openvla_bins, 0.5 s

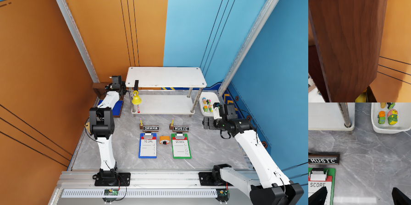R 347 124 770, -1 10 99, 100 0 1, 92. L -243 -131 1001, -2 -30 95, 2 -95 -30, 16. Camera 863, 1 -65 -76

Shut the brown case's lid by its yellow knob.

128 128 128 128 128 128 249 127 172 105 128 128 128 28
